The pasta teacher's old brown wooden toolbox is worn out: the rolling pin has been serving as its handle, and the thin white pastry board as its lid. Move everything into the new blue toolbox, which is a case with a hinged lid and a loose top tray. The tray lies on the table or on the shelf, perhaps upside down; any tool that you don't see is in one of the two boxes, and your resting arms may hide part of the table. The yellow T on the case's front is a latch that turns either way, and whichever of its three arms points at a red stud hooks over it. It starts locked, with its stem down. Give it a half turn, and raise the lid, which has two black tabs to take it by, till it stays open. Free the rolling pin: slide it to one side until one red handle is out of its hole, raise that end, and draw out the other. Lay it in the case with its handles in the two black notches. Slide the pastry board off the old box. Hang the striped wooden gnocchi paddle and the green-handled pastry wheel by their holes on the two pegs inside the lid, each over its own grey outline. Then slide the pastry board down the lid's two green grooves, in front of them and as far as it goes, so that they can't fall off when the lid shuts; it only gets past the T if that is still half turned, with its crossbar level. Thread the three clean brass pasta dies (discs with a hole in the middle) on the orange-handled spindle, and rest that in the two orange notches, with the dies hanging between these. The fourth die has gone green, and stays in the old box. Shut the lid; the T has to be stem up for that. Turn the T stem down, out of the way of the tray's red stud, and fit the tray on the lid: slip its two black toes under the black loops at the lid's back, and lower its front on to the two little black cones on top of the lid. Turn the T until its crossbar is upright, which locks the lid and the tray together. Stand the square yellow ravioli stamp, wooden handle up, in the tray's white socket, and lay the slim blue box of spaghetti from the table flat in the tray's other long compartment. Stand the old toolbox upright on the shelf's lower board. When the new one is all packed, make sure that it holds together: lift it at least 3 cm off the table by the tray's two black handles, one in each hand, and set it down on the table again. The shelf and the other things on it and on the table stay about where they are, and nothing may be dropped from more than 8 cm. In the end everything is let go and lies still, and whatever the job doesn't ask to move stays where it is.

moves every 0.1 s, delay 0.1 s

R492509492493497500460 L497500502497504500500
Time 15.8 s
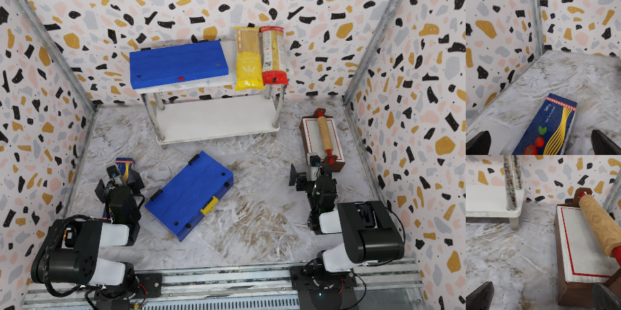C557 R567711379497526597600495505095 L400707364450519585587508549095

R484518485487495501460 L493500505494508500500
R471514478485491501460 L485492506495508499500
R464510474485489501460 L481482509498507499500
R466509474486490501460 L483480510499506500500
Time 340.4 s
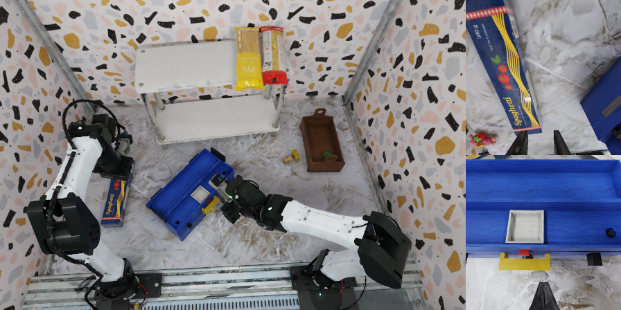C557 R491704340445571545564501577000 L409701356499600505599502486025

L474497508502493498500
L481498508502495499500
L485499508503497499500
L486500507503497499500
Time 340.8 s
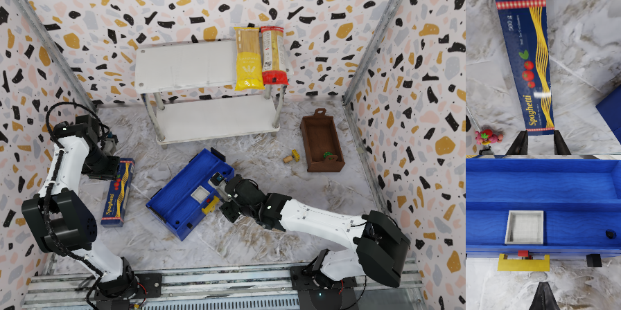C557 R491704340446571544564501577000 L400702357498600504600502495025

L486500507503497499500
L490499506502497498500
L496501505
L500502504
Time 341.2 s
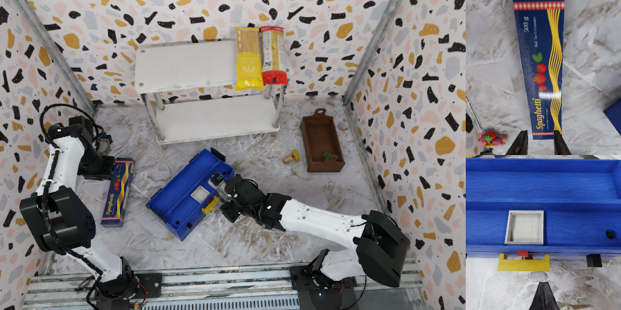C557 R491704340446571544564501577000 L396704357498600505600502499025

L501503504
L502505502
L502508500
L503506499
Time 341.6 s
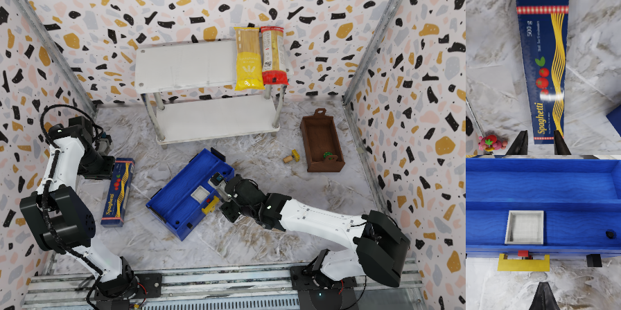C557 R491704340446571544564501577000 L395705358498600506600502499025

L503503500
L503500500
L503499500
L503499499
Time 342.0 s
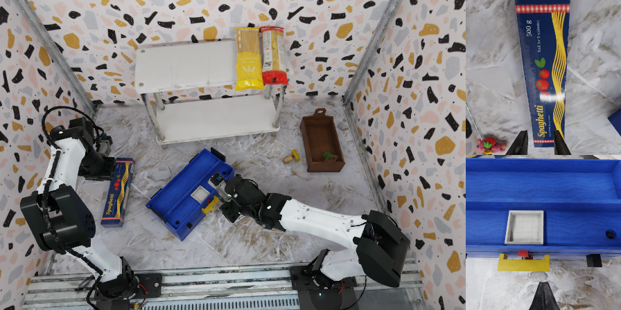C557 R491704341446571544564501577000 L395707358497600506600503499025

L503499499
L503499499
L502499499
L502499499
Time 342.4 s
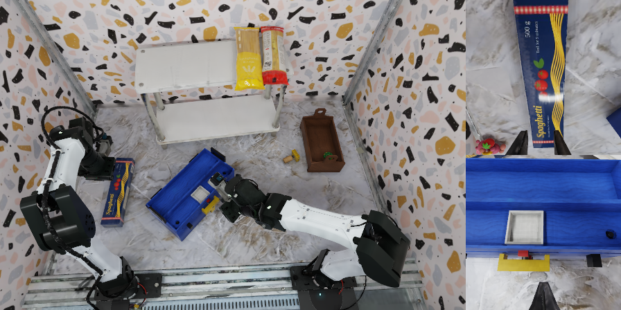C557 R491704341446571544564501577000 L395707358499600507600501499025

hold
hold
hold
hold
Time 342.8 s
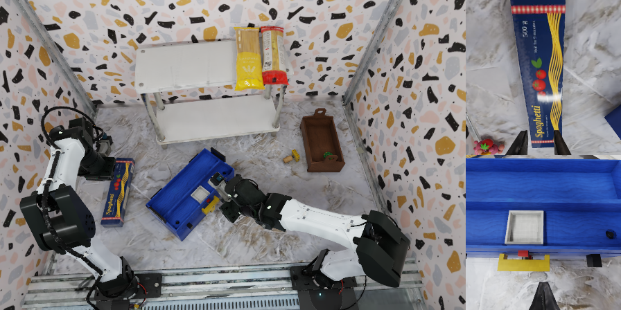C557 R491704341446571544564501577000 L396707358500600507600500499025

hold
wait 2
R495503505501500501500
R489506509502500502500
R487510511
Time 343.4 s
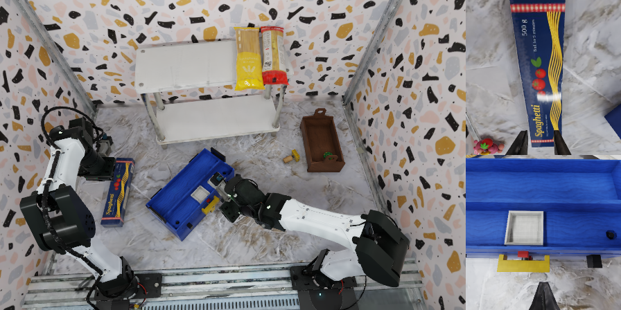C557 R490705341446571544564501577000 L396707358500600506600500499025

R488511510
R492506508502500501500
R495502505
R495501502501499502500
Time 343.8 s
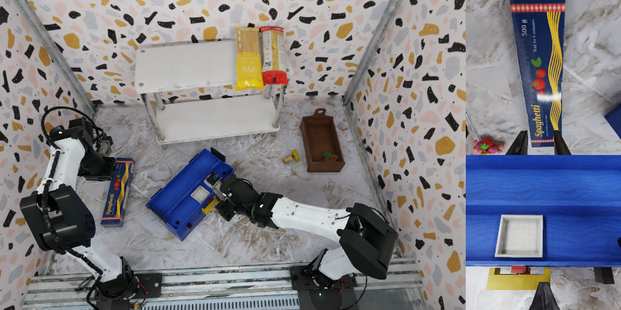C557 R488709343446571545564501577000 L396707358500600506600500499025

R494500500500498503500
R494506500496498507500
R495512499492497510500
R497519498488498512500
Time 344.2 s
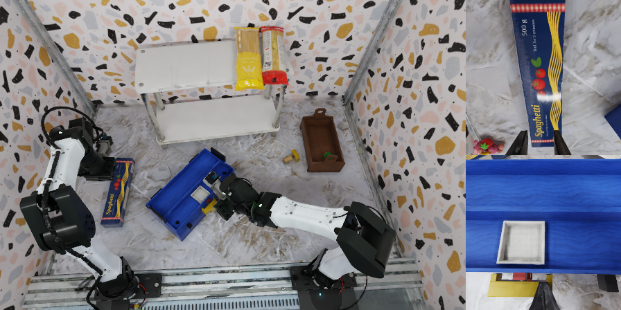C557 R486709344443569544563504577000 L396707358500600506600500499025

R499525494486498511500
R498521492488498509500
R497518490490498508500
R498515489491499506500
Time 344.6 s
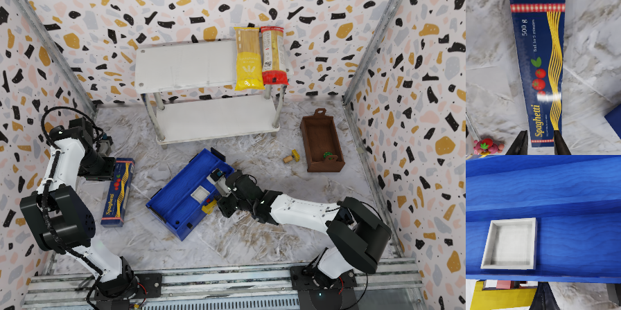C557 R486714346436568536562518576000 L396707358500600506600500499025

R499516488491499505500
R499515488491499504500
R500516488491499504500
R500516487491498503500
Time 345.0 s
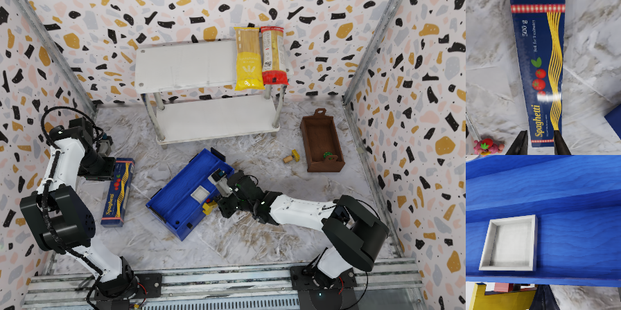C557 R485715345433567534562524575000 L396707358500600506600500499025

R500516487492498502500
R501516487493498501500
R502514488494499501500
R503513489495499500500
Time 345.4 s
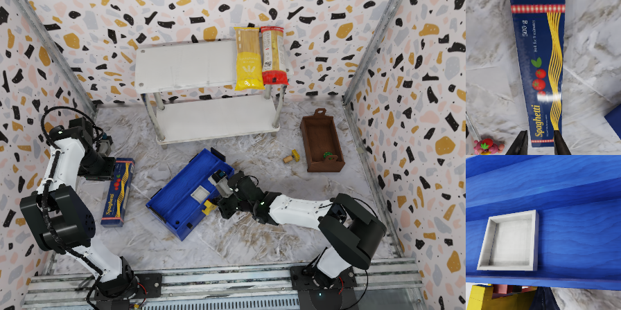C557 R485717344431566531561529574000 L396707358500600507600500499025

R503512490495499500500
R503511490496499499500
R503511490496499499500
R503511491496499499500
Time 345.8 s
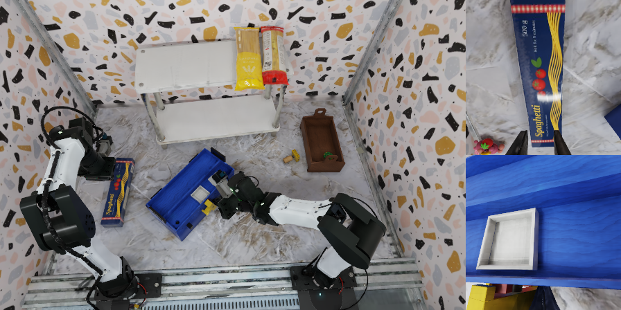C557 R485718344431566530561530573000 L396706358500600507600500499025

R503509492496499499500
R502506495
R501503496
R500501498
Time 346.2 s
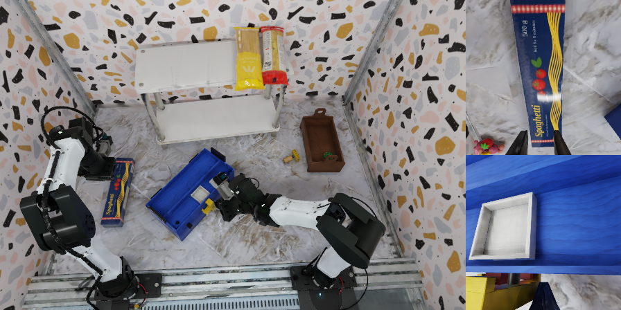C557 R486720342432567528561532573000 L396706358500600507600500499025

hold
hold
hold
R506500500 L500506502500498500540
R512501499499499498500 L499512505501497501540
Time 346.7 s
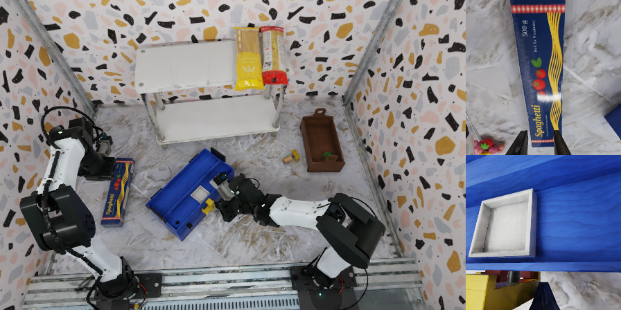C557 R486720342432567528561532572000 L396706358500600507600500499035

R520498492499497496500 L500519506502496501540
R527492488499496495500 L500525505501496500521
R531486492502490492500 L501532503500496500511
R534486498504484488500 L501535504
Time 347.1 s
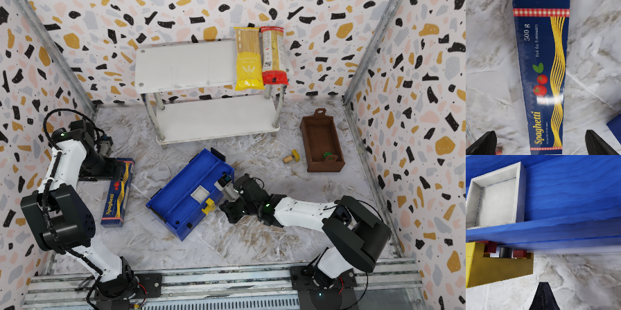C557 R491720340434571524561533572000 L395710359499600508600501502084

R534491509505481484500 L502539502
R531490515505479483500 L502540501499499499500
R528489519506479483500 L502535501
R529495519505479481500 L502531501499500500500
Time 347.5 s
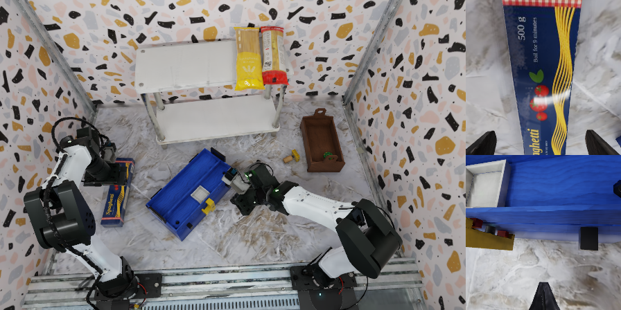C557 R501716345440578519555522581000 L395719359499600508600500503085

R533501516503478479500 L501527500
R536502514502477477500 L501526499498499500500
R538501514502476477500 L502521497
R540501514502476476500 L503516497
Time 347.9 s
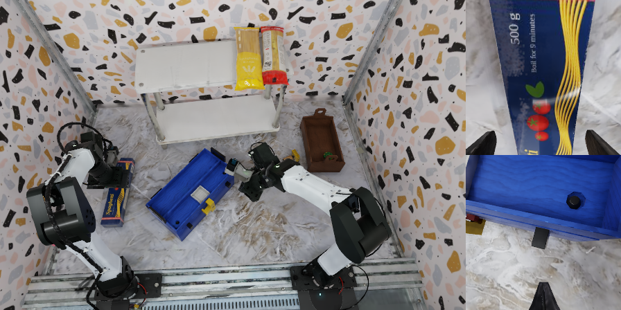C557 R508715354451586513543510590000 L395724359499600508600501503085

R543501515502476475500 L503512496
R545501516502477474500 L503511496
R545500518502478474500 L503511496
R545500519502478474500 L503511495
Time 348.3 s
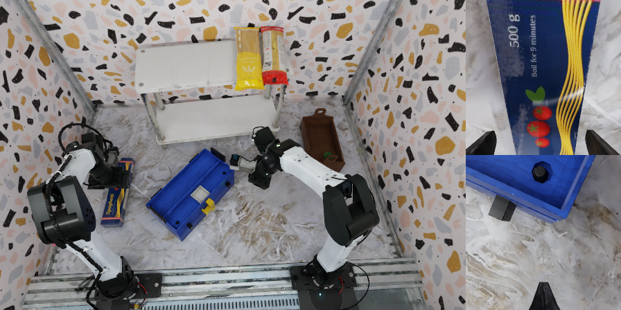C557 R519715364469595509523499597000 L395725360499600508600501503085

R545499520501479474500 L503511495
R545499520501479474500 L503510495
R545499520500479474500 L502507498
R545499520499479474500 L502503500
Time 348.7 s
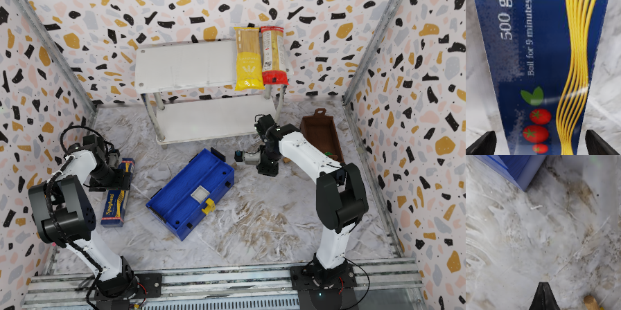C557 R528715374487599510505490599000 L396728358500600506600500504085

R545499520499479474500
R545498520499480474500
R543498519498480474500
R542499520498480474500
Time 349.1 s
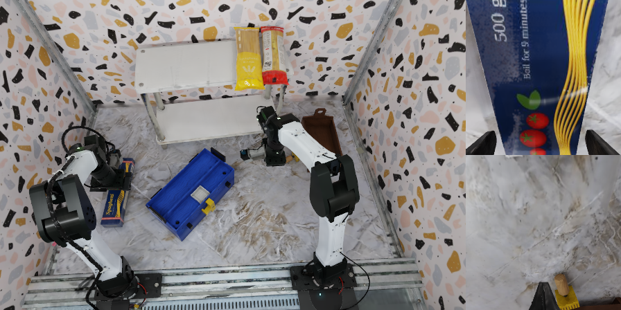C557 R537715382503599512488488599000 L396728359499600506600500504085

R539501520498481474500
R536502517497482475500
R528500511497486480500
R524502507497489484500
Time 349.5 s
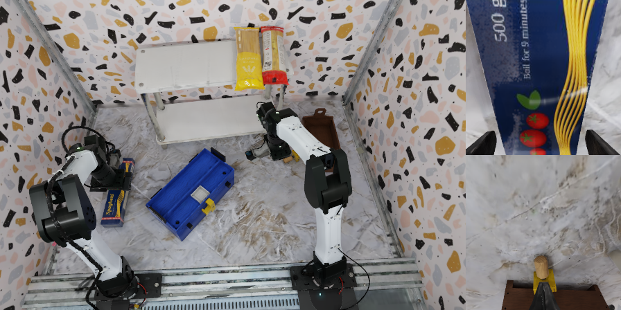C557 R545717391521596517469490595000 L396728359499600506600500504085

R521504504497491486500
R520506505497492487500
R517507505497493489500
R515507502497495491500
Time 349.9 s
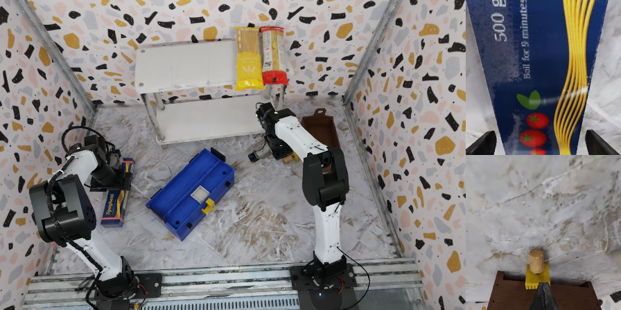C557 R547719393527595518462494592000 L396728359499600506600500504085

R514506500498497493500
R514507499498498494500
R514510496496499495500
R514509496496499495500
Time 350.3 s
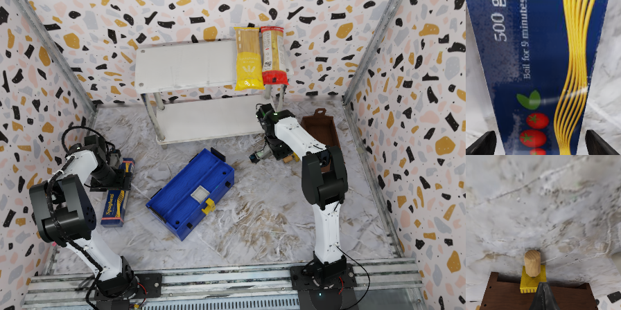C557 R548721394528594519461493592000 L396728359499600506600500504085

R512507495496499495500
R511506494496498495500
R510505494496498495500
R510504494496498495500
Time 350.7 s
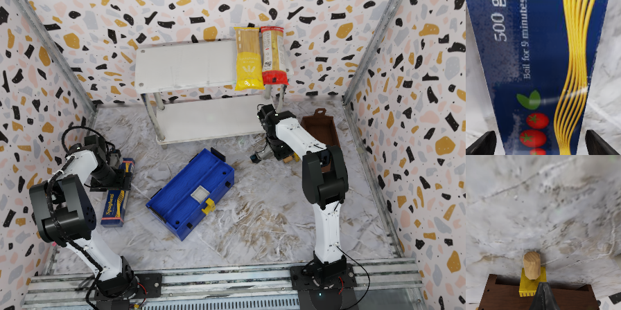C557 R549722394528594519461493592000 L396728359499600506600500504085

R510503494496499495500
R510502494496499495500
R509503493496499495500
R507502494496499496500
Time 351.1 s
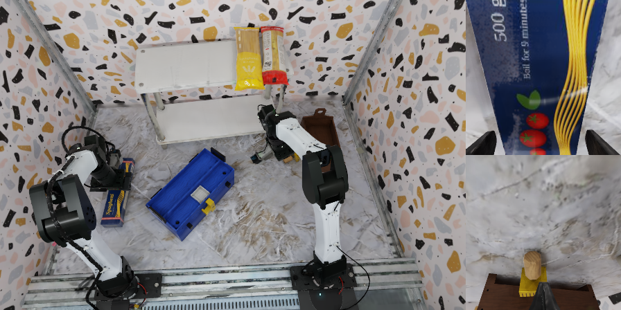C557 R550723394529594519460494592000 L396728359499600506600500504085

R505501495497499497500
R502500497
hold
hold
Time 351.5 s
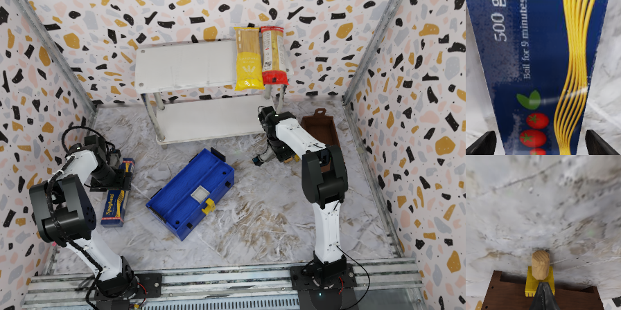C557 R552723393532593516459498591000 L396728359499600506600500504085

hold
hold
R499499501
hold
hold
R499499501
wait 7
R501504503501500500540
R503509505502500500540
R505515504501500500528
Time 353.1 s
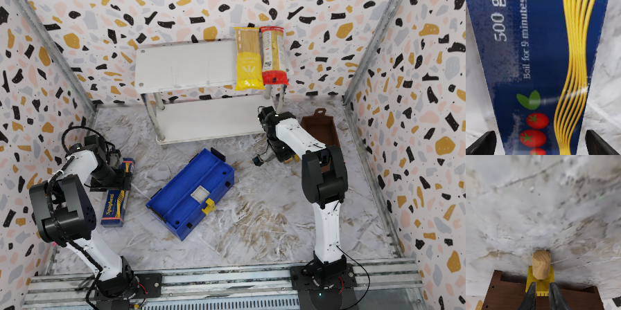C557 R552723393532593517459497591039 L396728359499600506600500504085

R507519502
R507517501
R506516501
R505514500
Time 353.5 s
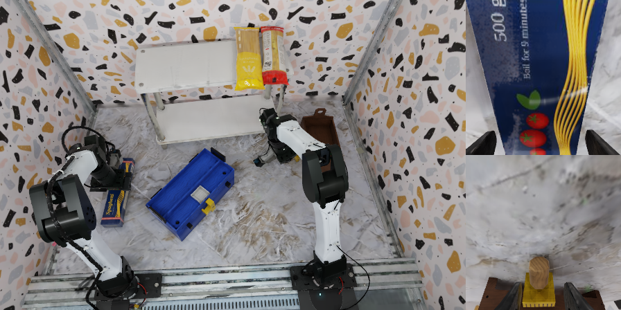C557 R553727394532593518459497591041 L396728359499600506600500504085

R505514500
R506514499498500499500
R506515499
R506515499
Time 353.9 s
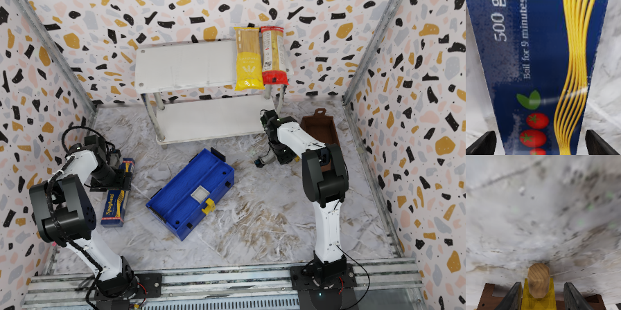C557 R554729394532593518459496591041 L396728359499600506600500504085

R505512498
R504509498
R503507498
R503507498
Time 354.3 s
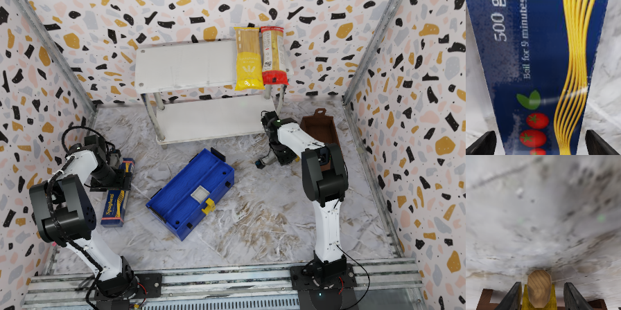C557 R554731394532593518460497591041 L396728359499600506600500504085

R503507497
R503506498
R502504498
hold
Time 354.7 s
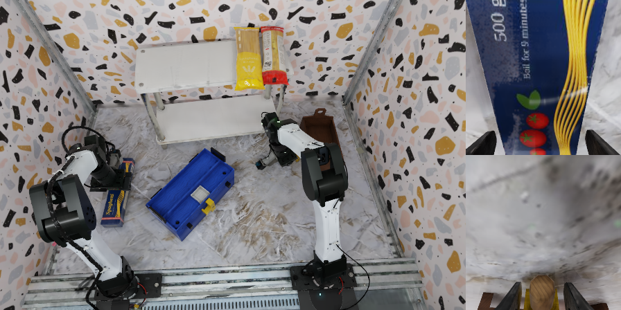C557 R555733394533593516459498591041 L396728359499600506600500504085

hold
hold
hold
R500499501500500500460
R499499502500500500460
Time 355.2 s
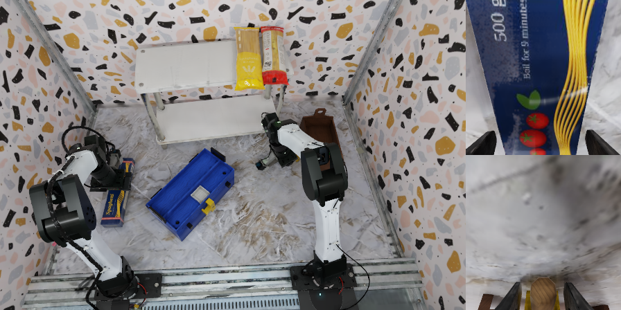C557 R555733394533593516459498591031 L396728359499600506600500504085

R500499501500500500479
R500499500499500500480
R500493498498500500480
R501487496498500500480
R500478496
R499470498499501501490
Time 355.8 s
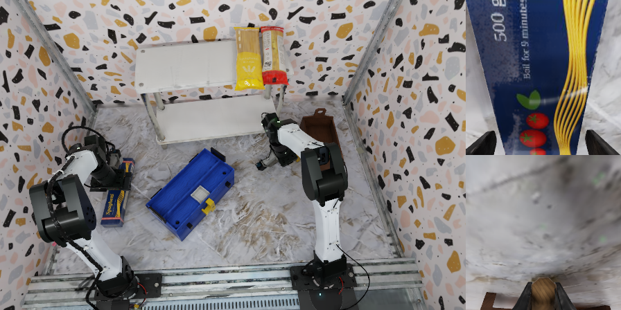C557 R556732392533593514459501591020 L396728359499600506600500504085

R491461498502503506490
R485455497505505511490
R475453487508508518490
R467448482511510523490
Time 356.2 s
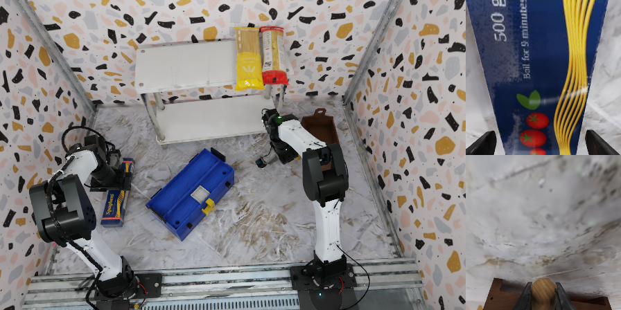C557 R555726392531594513461500592020 L396728359499600506600500504085

R461449478512512527490
R457455476511512529490
R453461478510512530490
R452463480510511531490
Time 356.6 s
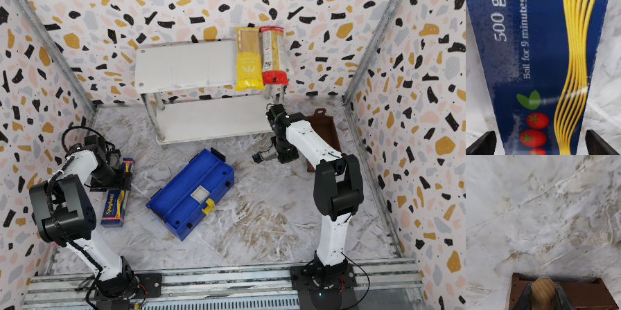C557 R546713384510598519473484595020 L396728359499600506600500504085

R452462482511511531490
R452461482511511531490
R452460483511511532490
R451459485511511532490
